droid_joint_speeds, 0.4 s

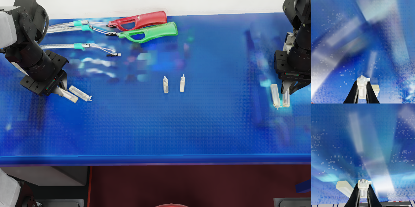R joints 6 115 76 -68 -4 15, 287 -266 14, -29 4 -96, -16 -99 1, 13. L joints -2 106 65 -54 8 -60, 297 277 15, -8 -14 -99, 85 -52 0, 13. Camera -32 15 702, 39 4 -92, 0 -100 -5

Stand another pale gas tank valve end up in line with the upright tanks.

[0.02, -0.15, 0.10, -0.16, -0.06, -0.05, 1.00, -0.03, -0.20, 0.09, -0.19, 0.06, 0.11, 1.00]
